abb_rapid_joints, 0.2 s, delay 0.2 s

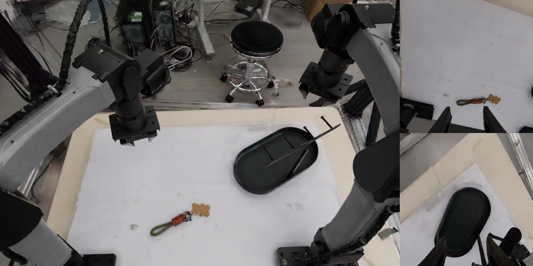R joints 2 109 115 -90 10 38, 368 -327 223, 11 -17 -98, -60 -79 7, 49. L joints -35 103 102 -89 -4 -52, 271 131 198, 4 5 -100, 29 -96 -4, 40. Camera -24 -6 706, 52 -2 -85, -3 -100 0
T_ROB_R: MoveAbsJ [1.7,108.6,114.8,-89.9,9.9,38.4], vmax, fine, tool0;
T_ROB_R: g_MoveTo 48.9;
T_ROB_L: MoveAbsJ [-35.3,102.8,102.2,-89.2,-3.7,-52.0], vmax, fine, tool0;
T_ROB_L: g_MoveTo 39.7;

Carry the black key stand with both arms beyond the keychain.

T_ROB_R: MoveAbsJ [-2.4,117.8,120.4,-89.4,9.3,27.6], vmax, fine, tool0;
T_ROB_R: g_MoveTo 39.8;
T_ROB_L: MoveAbsJ [-40.1,112.3,110.1,-91.0,0.7,-62.1], vmax, fine, tool0;
T_ROB_L: g_MoveTo 40.0;
